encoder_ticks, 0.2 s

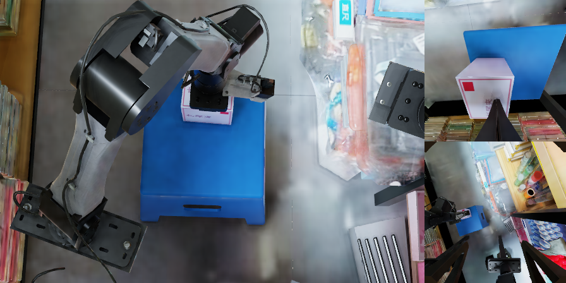R joints 15 78 100 -85 7 14, 277 -175 783, 46 0 -89, -1 -100 0, 92. L joints -21 124 63 -29 1 53, 314 117 385, -1 1 -100, -96 -27 1, 0. Camera -9 0 1459, 22 7 -97, 34 -94 1
2214,2938,3189,1079,2132,2203,92,1811,3455,2765,1714,2054,2656,0

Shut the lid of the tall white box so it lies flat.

2214,2938,3189,1079,2132,2203,92,1797,3392,2778,1655,2053,2652,0
